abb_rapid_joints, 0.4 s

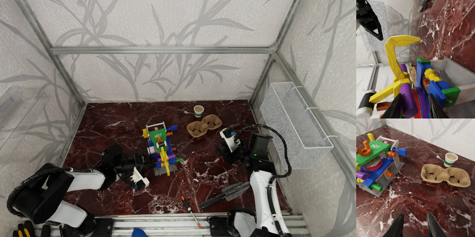R joints -15 56 40 -29 -45 -35, 283 -257 202, 66 55 -50, 64 -77 0, 33. L joints -27 87 22 43 46 103, 243 38 121, 24 -93 -27, -14 24 -96, 37. Camera -121 -72 892, 63 0 -78, -1 -100 0
T_ROB_R: MoveAbsJ [-14.6,55.7,39.8,-29.1,-44.9,-35.2], vmax, fine, tool0;
T_ROB_R: g_MoveTo 33.1;
T_ROB_L: MoveAbsJ [-27.1,86.9,21.5,43.0,45.6,102.7], vmax, fine, tool0;
T_ROB_L: g_MoveTo 36.9;

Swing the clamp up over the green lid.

T_ROB_R: g_MoveTo 33.5;
T_ROB_L: MoveAbsJ [-27.0,86.6,23.4,43.9,45.8,99.4], vmax, fine, tool0;
T_ROB_L: g_MoveTo 29.6;
